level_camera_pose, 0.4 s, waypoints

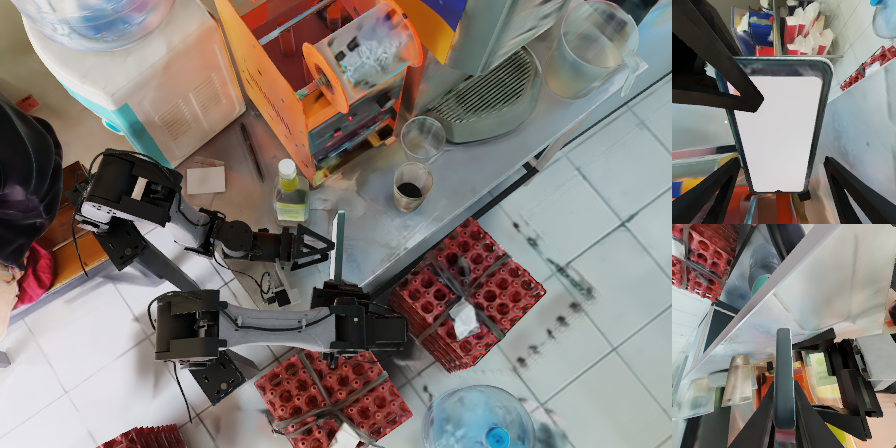R 1 1239 213, -6 80 60, -99 -13 7, 16. L -21 1263 283, 99 14 -5, -14 99 1, 91. Camera 1358, 0 97 26, 100 0 0
R500810303494580560401487507016 L495816321599514495486599501091

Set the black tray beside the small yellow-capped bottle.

R500810293487586549401488494000 L484801323599512499488599489092
